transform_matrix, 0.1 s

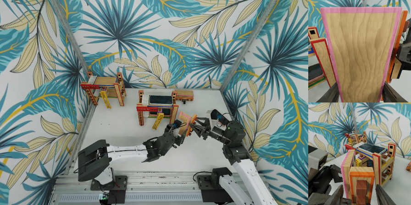R 239 -160 289, 61 79 -11, 77 -61 -18, 52. L 237 -98 232, 74 -65 -18, -64 -76 8, 63. Camera -114 65 896, 62 -2 -78, -1 -100 2
right matrix: 0.205 0.769 0.605 0.239 -0.026 -0.614 0.789 -0.160 0.978 -0.177 -0.106 0.289; gripper: 0.052
left matrix: 0.192 -0.643 0.741 0.237 -0.059 -0.761 -0.646 -0.098 0.980 0.080 -0.183 0.232; gripper: 0.063

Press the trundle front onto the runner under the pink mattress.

right matrix: 0.198 0.764 0.614 0.241 -0.021 -0.623 0.782 -0.161 0.980 -0.168 -0.107 0.289; gripper: 0.053
left matrix: 0.185 -0.634 0.751 0.237 -0.024 -0.767 -0.642 -0.100 0.982 0.101 -0.158 0.240; gripper: 0.022
